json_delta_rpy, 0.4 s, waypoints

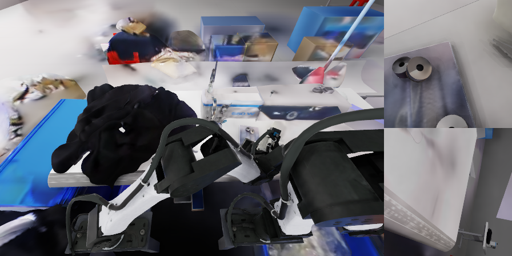R 119 -501 108, 74 -60 -32, 24 -21 95, 91. L 285 -290 32, 85 -32 -41, -41 -90 -15, 91. Camera -68 -5 562, 65 -3 -76, -4 -100 0

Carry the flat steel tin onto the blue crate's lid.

{"right": {"position": {"x": 0.3, "y": 0.3, "z": 0.1}, "grip": 1.00}, "left": {"position": {"x": 4.9, "y": 3.1, "z": -24.7}, "rotation": {"roll": 3.1, "pitch": 5.3, "yaw": -3.6}, "grip": 1.00}}
